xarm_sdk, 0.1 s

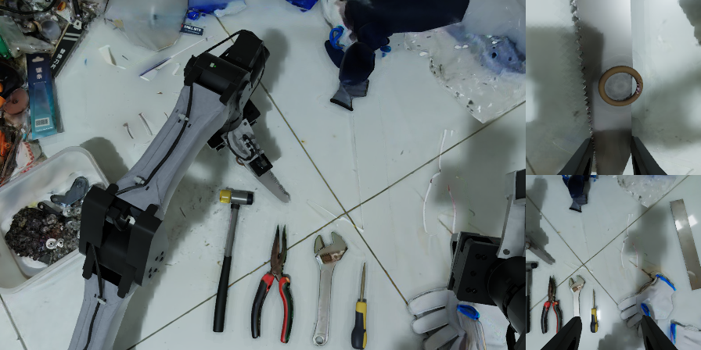R 276 -282 305, 49 -1 -87, -3 -100 -1, 57. L 471 70 29, 5 4 -100, -69 72 0, 36. Camera 188 -31 887, 24 3 -97, 12 -99 0
right.set_servo_cartesian([276.1, -281.5, 305.3, -179.5, -29.2, -1.8])
right.set_gripper_position(523)
left.set_servo_cartesian([471.1, 69.7, 29.5, -179.7, 3.3, -136.0])
left.set_gripper_position(335)

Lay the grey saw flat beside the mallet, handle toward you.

right.set_servo_cartesian([275.8, -281.5, 305.2, -179.5, -29.2, -1.8])
left.set_servo_cartesian([475.0, 69.7, 65.4, -176.2, 5.4, -135.8])
left.set_gripper_position(0)
